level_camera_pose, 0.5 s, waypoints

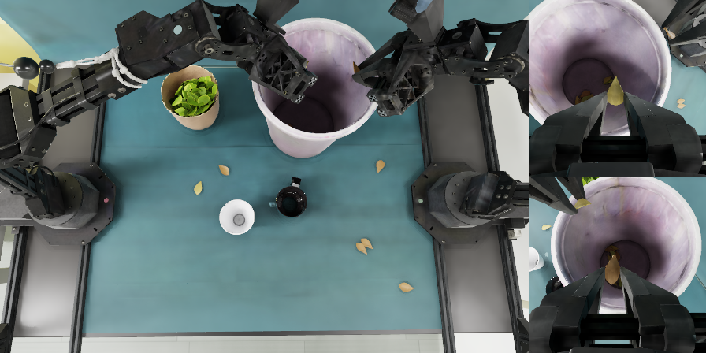R 159 486 279, -58 75 30, 52 7 85, 14. L 57 495 288, 61 77 20, 57 -25 -78, 16. Camera 848, 1 98 22, 100 -1 0
R540622320442575530552507585014 L514624322561577520557475422016

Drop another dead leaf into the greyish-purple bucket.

R539620321441575530552507585000 L514621323563575521557475421000
